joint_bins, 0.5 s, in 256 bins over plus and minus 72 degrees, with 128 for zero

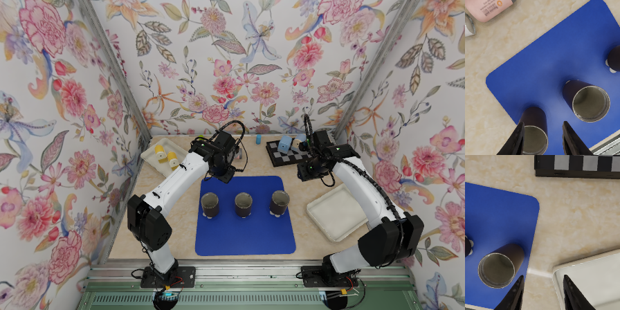R joints 13 87 86 -68 0 0, 327 -233 203, 34 8 -94, 22 -98 0, 39. L joints -34 100 100 -70 1 0, 325 86 204, 28 -20 -94, -55 -83 1, 39. Camera -130 53 883, 64 1 -77, 0 -100 -1

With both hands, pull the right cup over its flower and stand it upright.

128 128 128 128 128 128 109 128 128 128 128 128 128 109
